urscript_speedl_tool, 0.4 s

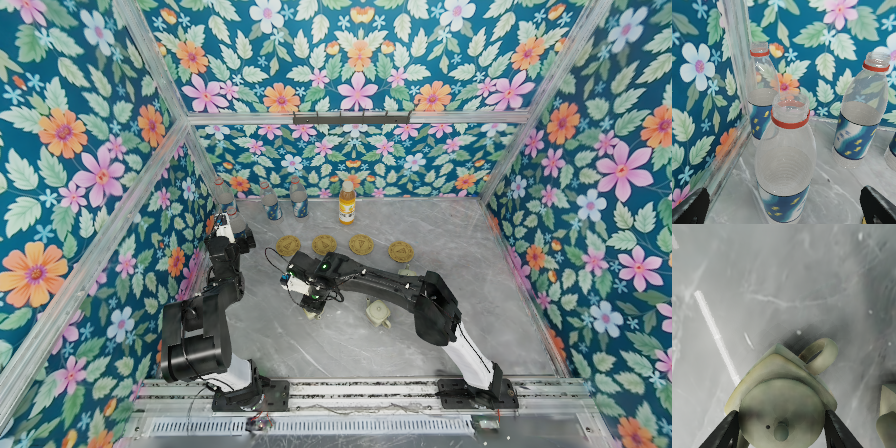R -78 806 343, -24 97 9, 33 0 94, 52. L -341 698 540, -24 20 95, 97 0 24, 93. Camera 888, -1 78 63, 100 1 0

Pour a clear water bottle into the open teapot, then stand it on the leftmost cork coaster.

speedl(in_tool([0.012, 0.013, -0.126, -0.05, 0.19, 0.11]), a=5) # right
rq_move(143) # right
speedl(in_tool([-0.001, 0.000, 0.007, 0.00, 0.01, 0.00]), a=5) # left
rq_move(0) # left
